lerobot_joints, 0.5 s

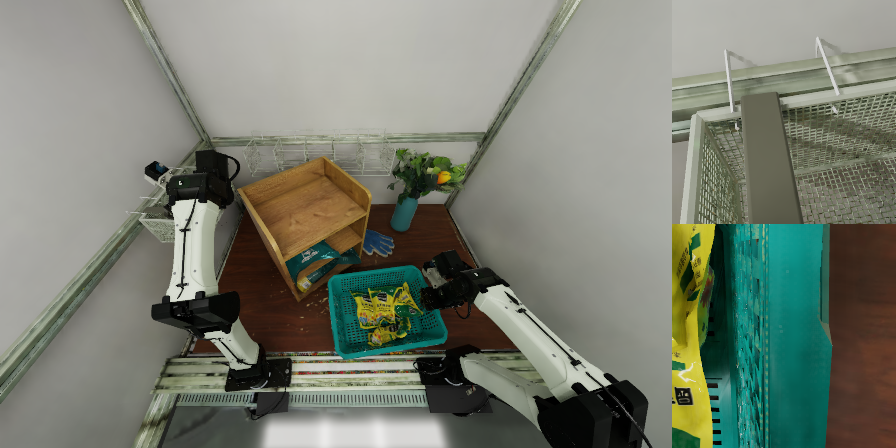R joints 12 63 49 -67 0 3, 185 -269 103, 13 4 -99, 13 -99 -2, 60. L joints 3 104 132 -82 -62 -49, 349 494 410, 17 91 -39, 98 -20 -3, 50. Camera -40 57 789, 65 0 -76, -1 -100 -1
{"right_j1.pos": 11.7, "right_j2.pos": 63.3, "right_j3.pos": 48.7, "right_j4.pos": -67.0, "right_j5.pos": -0.5, "right_j6.pos": 3.1, "right_grip.pos": 68, "left_j1.pos": 3.2, "left_j2.pos": 104.3, "left_j3.pos": 132.3, "left_j4.pos": -81.9, "left_j5.pos": -61.8, "left_j6.pos": -49.0, "left_grip.pos": 56}

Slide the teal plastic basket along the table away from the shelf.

{"right_j1.pos": 12.1, "right_j2.pos": 64.7, "right_j3.pos": 45.7, "right_j4.pos": -61.7, "right_j5.pos": 0.6, "right_j6.pos": 4.3, "right_grip.pos": 67, "left_j1.pos": 5.0, "left_j2.pos": 107.1, "left_j3.pos": 135.7, "left_j4.pos": -83.1, "left_j5.pos": -60.4, "left_j6.pos": -48.9, "left_grip.pos": 56}
